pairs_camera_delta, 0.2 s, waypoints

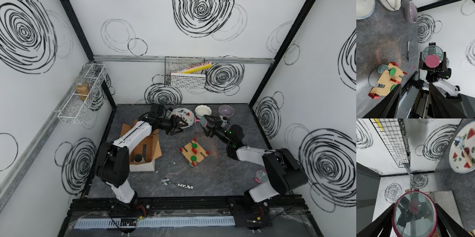R 150 13 836, -72 -57 39, -14 67 73, 70. L 30 48 818, 89 17 42, 44 -57 -69, 55. Camera 884, 2 -64 -77

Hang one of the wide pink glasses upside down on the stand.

R: position x=+1 y=-6 z=-14 rotation rx=+2.3 ry=-1.9 rz=+2.3 grip=-5 | L: position x=-2 y=-42 z=-26 rotation rx=+0.9 ry=+8.5 rz=-12.7 grip=+1
